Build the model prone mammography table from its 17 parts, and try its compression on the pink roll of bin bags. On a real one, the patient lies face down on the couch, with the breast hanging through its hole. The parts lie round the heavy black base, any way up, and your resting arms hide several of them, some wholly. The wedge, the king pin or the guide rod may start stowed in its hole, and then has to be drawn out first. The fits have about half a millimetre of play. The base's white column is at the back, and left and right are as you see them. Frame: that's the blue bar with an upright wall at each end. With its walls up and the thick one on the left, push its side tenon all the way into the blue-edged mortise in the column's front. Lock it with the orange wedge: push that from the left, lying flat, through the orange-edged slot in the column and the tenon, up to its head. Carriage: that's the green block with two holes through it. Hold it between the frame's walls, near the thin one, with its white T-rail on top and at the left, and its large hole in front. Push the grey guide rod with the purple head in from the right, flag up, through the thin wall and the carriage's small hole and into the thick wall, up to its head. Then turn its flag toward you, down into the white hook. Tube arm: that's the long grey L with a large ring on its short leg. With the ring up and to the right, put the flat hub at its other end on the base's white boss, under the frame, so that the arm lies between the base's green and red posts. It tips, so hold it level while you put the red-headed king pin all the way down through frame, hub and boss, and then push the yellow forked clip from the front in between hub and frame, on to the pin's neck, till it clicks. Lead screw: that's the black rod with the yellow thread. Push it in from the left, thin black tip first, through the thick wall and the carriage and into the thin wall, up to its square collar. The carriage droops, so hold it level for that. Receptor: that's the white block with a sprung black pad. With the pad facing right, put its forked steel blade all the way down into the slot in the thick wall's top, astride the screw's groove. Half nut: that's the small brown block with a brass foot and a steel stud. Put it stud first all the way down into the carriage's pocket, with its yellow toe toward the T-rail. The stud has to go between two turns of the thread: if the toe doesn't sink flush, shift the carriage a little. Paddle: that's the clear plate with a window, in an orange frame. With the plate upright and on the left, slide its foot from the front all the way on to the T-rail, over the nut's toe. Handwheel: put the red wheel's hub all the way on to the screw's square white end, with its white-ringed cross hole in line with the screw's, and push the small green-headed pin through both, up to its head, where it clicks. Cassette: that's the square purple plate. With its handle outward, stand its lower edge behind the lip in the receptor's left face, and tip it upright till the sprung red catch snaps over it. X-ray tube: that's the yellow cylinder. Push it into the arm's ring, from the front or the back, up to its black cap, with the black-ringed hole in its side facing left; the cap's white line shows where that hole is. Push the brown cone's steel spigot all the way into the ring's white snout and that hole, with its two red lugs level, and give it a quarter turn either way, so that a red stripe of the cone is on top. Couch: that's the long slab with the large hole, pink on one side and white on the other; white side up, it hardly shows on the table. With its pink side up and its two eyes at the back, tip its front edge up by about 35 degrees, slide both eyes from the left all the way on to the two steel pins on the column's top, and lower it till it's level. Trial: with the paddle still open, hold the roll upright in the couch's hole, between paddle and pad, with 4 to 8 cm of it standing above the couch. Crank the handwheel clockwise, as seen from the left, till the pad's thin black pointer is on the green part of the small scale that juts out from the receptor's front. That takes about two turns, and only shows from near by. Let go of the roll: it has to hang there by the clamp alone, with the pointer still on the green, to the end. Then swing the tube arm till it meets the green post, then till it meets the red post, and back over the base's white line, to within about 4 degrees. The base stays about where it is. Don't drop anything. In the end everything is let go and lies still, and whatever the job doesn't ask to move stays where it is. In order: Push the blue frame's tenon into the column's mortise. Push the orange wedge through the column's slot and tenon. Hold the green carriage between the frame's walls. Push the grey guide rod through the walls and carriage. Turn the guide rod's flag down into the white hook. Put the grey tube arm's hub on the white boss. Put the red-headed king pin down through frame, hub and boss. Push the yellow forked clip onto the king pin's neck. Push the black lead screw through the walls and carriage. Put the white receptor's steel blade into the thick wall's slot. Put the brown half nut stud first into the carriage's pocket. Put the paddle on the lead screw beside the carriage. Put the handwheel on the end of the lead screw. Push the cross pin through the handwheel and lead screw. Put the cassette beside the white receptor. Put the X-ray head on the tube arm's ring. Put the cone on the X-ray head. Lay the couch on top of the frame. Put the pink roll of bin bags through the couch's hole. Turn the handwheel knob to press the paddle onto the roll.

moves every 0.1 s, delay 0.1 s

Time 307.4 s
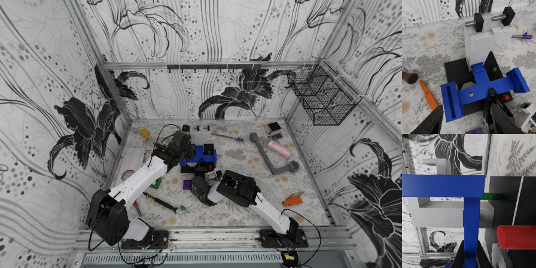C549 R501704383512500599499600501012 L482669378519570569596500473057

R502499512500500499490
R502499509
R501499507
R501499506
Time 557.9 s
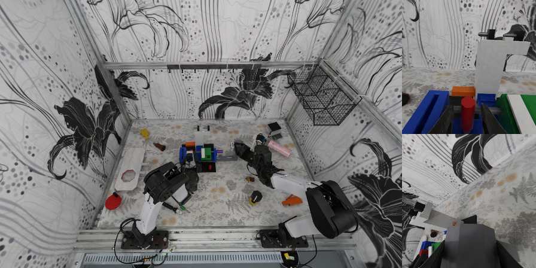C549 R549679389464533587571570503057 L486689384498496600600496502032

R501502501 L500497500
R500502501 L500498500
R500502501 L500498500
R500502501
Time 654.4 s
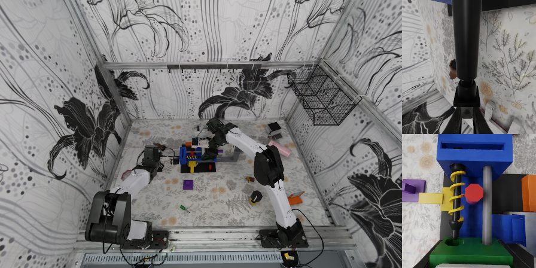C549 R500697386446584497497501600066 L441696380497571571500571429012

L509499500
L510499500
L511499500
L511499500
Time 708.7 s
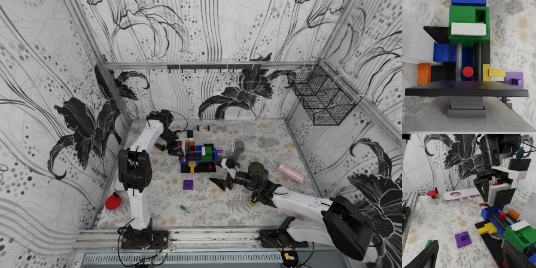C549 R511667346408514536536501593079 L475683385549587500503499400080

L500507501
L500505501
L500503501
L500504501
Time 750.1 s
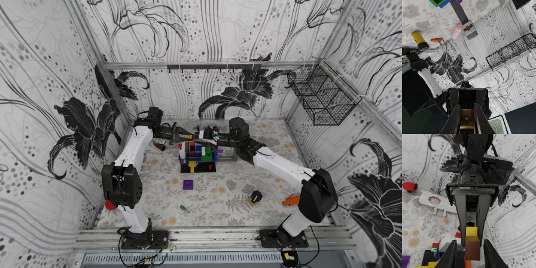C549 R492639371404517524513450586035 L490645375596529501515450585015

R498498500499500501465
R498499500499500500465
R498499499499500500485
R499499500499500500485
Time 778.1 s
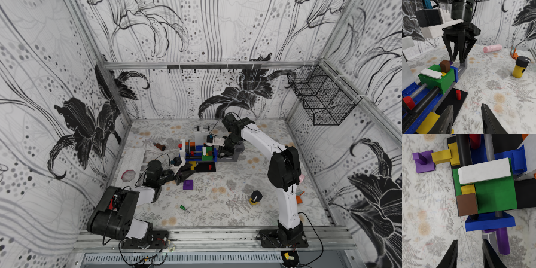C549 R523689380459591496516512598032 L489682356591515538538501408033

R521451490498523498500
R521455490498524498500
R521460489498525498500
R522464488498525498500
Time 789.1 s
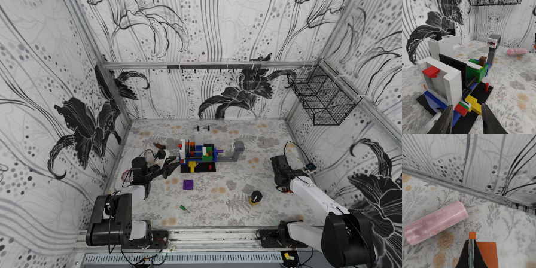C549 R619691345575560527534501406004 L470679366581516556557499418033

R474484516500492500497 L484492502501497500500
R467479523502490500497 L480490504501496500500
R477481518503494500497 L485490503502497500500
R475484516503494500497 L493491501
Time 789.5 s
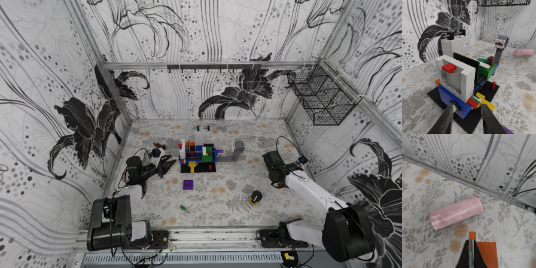C549 R610686352571561535545500410004 L463677368577516561562498422033

R471485515502493500497 L499493499
R462483519503490500497 L500494499
R473484515504493500497 L499493499
R473485512503494500497 L499494500
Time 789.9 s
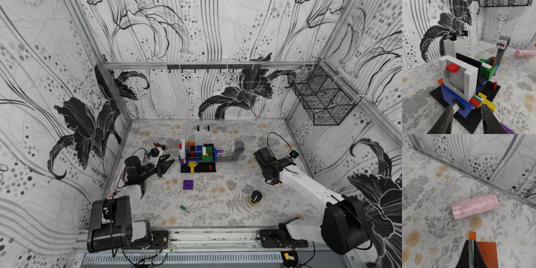C549 R601683356567561541552500415004 L462677368577516562563498422033

R469485511503493500497 L499495501
R459482515503491500497
R471485511503494500497
R472486508503494500497
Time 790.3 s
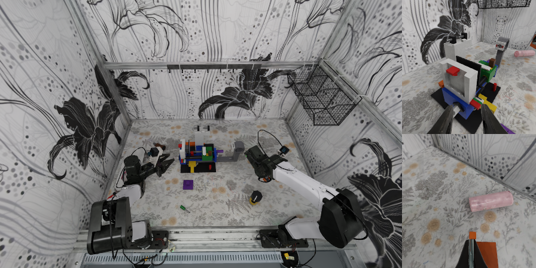C549 R591681361562561549561502421004 L462675368577515562562500422033

R469486506503493500497
R458484508503490500497
R469486507503494500497
R470487505503494500497
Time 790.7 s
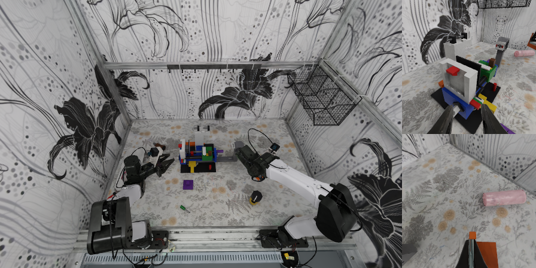C549 R580678363556562555568502427004 L462675368577515561562500422033

R468488504502493500497
R458487505502490500497
R468488505503493501497
R469490503502493501497
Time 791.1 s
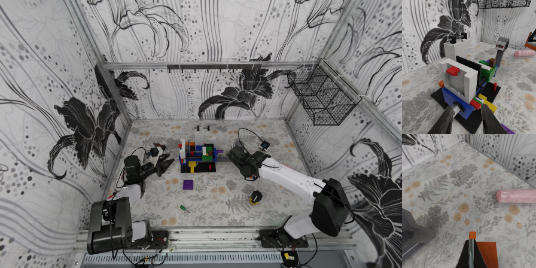C549 R567676365549561561576504435004 L462675368577515561562500422033

R466490503502491501497
R455489504502489501497
R465491503502491501497
R465492503501491500497
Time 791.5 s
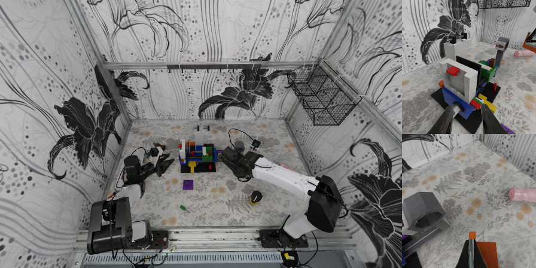C549 R558675366544561566581504442004 L462675368577515562562500422033

R463493503500489500497
R453492504500486500497
R463493503501489501497
R462494504501489501497
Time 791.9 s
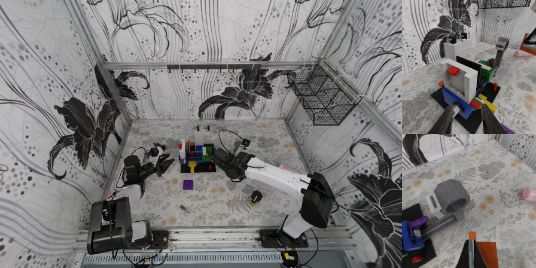C549 R547674367537562569587503450004 L462675368577515562562500422033

R459494505501488501497
R449493506501485501497
R460493504502488501497
R460493505502487501497
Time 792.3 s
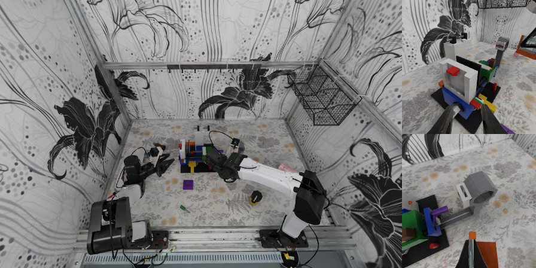C549 R536674368529562573592503461004 L462675368577515562562500422033

R457493506502486501497
R448493507503484501497
R457494505503487502497
R457494505503487502497
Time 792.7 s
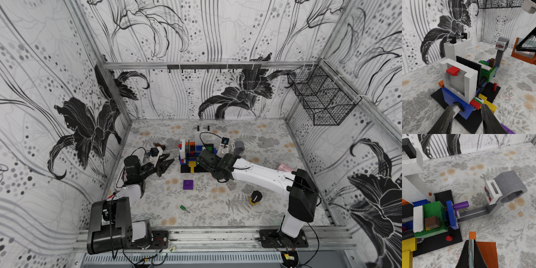C549 R524674369519562576597502475004 L462675368577515562562500422033

R454493506503486502497
R446493508504483502497
R456493505504486502497
R460496508504488502497
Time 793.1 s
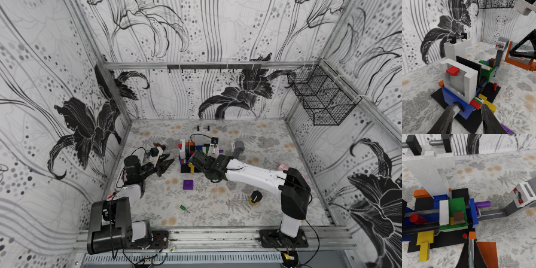C549 R513675371509561578599501488004 L462675368577515562562500422033

R464497512504490502497
R463499515504490503497
R466499513504491503497
R473496510504493504497
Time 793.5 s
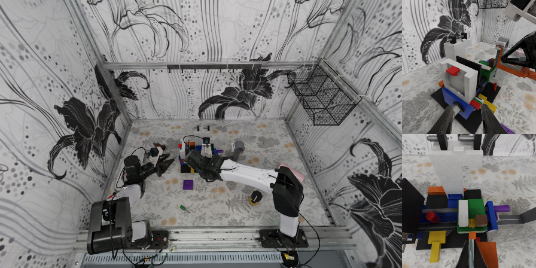C549 R505678373503561579600499497004 L462675368577515562562500422033

R479494511504495504497
R485494512503497505497
R487495512503498505497
R489497512503499504497
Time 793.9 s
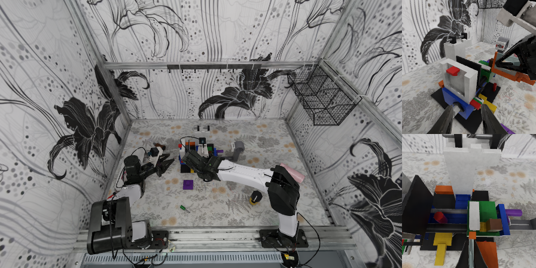C549 R501680375499560580600498502004 L462675368577515562562500422033

R490497513503499504497
R491498513503500504497
R491498512502500504497
R491496510502500504497
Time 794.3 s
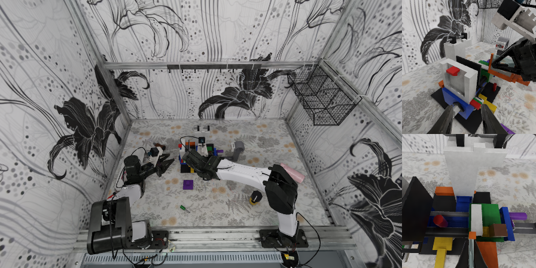C549 R500681377499560580600498503004 L462675368577515562562500422033

R492496510502500504497
R492496510503500504497
R492496510503500505497
R493496510503500505497
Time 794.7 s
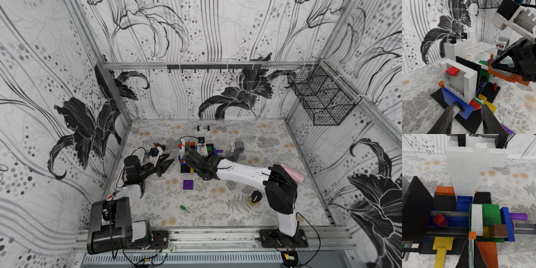C549 R500681377498560580600498504004 L462675368577515562562500422033

R492496509502501505497
R493496509502501505497
R493496509502501505497
R494497509502501505497
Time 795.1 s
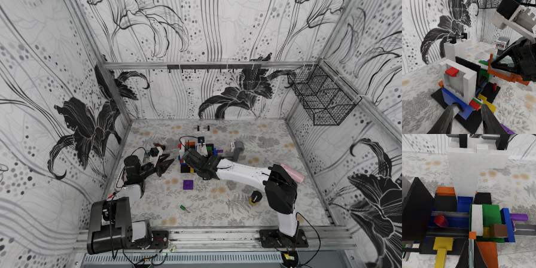C549 R500681377498560580600498504004 L462675368577515562562500422033

R494497509502501505497
R494497509502501505497
R494497508502501505497
R494497509502501505497
R494497509502501505497
R494497509502501505497
R494497508502501505497
R494497508502501505497
R494497509502501505497
R491497510501502506497
R488496511500502508497
R486495512499503509497
R487496512500503510497
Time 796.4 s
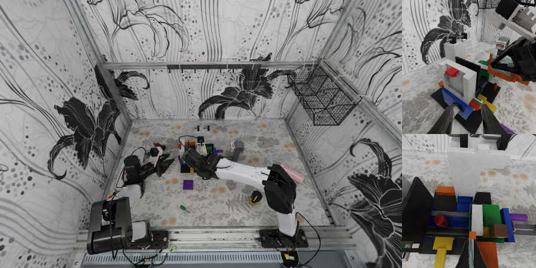C549 R499681378499561580600497504004 L462675368577515562562500422033

R490496509500503509497
R494494500500501505497
R494495497500500504497
R494495497500500503497
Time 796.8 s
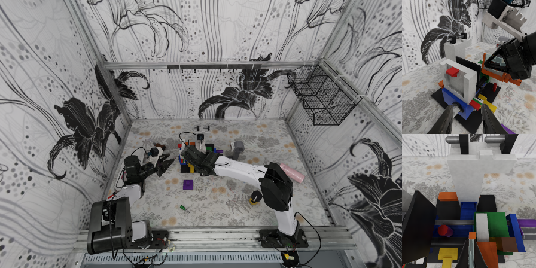C549 R498681381497560580600503501004 L462675368577515562562500422033

R495495497500500503497
R495495497
R497496498
R499496499
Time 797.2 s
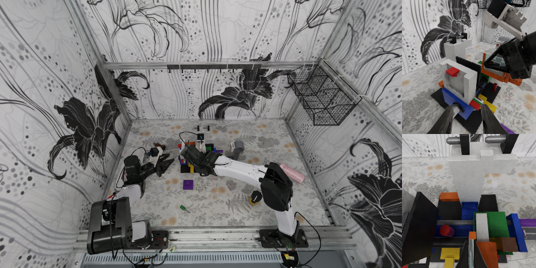C549 R497681381497561579600504501004 L462675368577515562562500422033

R499496499
R499496499
R499496499
R499496500
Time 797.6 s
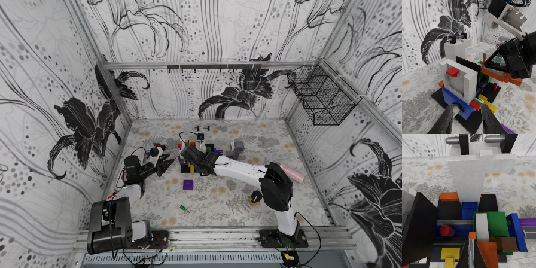C549 R497681381497561579600505500004 L462675368577515562562500422033

R499497500
R499497500
R499497500
R499497500
R499497500
R499497500
R499497500
R499497500
R499498504501499499497
R498499509502498497497
R498499517502498497497
R498499522
R499500523
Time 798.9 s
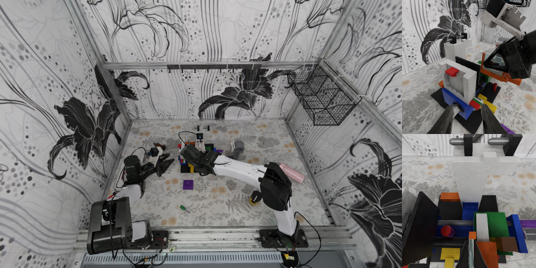C549 R497680382497561579600502503004 L462675368577515562562500422033

R500500525
R500500525
R501500523
R501499521
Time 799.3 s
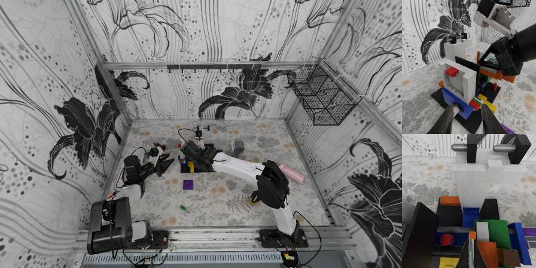C549 R496681385497562579600501503004 L462675368577515562562500422033

R501499517
R501500516
R501499516
R502498517503502502497
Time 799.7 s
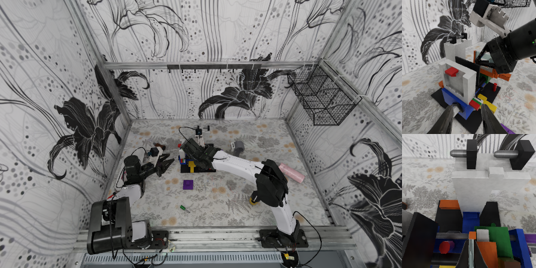C549 R496681388497561579600501503004 L462675368577515562562500422033

R502497516503502502497
R502497514503502502497
R502497513503502502497
R502497512503501501497
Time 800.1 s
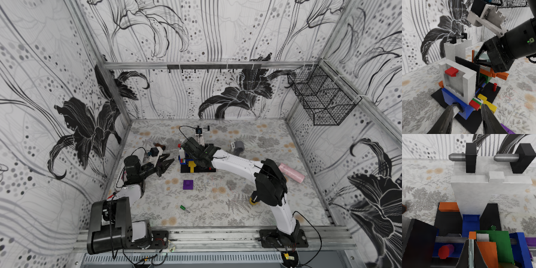C549 R496681390497561579600502503004 L462675368577515562562500422033

R502497512503501501497
R502497511503501501497
R502497511503501502497
R502497510503501502497
R502497508
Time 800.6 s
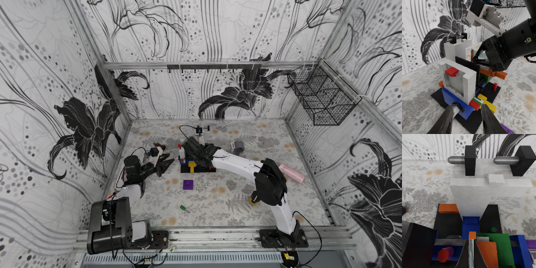C549 R496680391496561579600502503004 L462675368577515562562500422033

R501498505
R501498503
R501498502
R501498501
